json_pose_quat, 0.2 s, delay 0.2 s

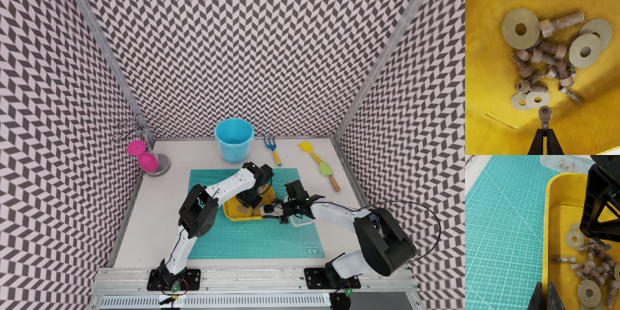R 225 -65 62, -2 79 -62, 98 14 15, 7. L 272 12 65, -7 8 -99, -66 -75 -1, 5. Camera -87 66 882, 63 1 -78, -1 -100 -2
{"right": {"position": [0.225, -0.065, 0.062], "rotation": [0.284, -0.563, -0.700, -0.335], "gripper": 0.007}, "left": {"position": [0.272, 0.012, 0.065], "rotation": [0.023, -0.935, 0.350, 0.046], "gripper": 0.005}}

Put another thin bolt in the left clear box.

{"right": {"position": [0.225, -0.064, 0.062], "rotation": [0.283, -0.563, -0.700, -0.335], "gripper": 0.003}, "left": {"position": [0.273, 0.049, 0.113], "rotation": [0.007, -0.959, 0.282, 0.025], "gripper": 0.000}}
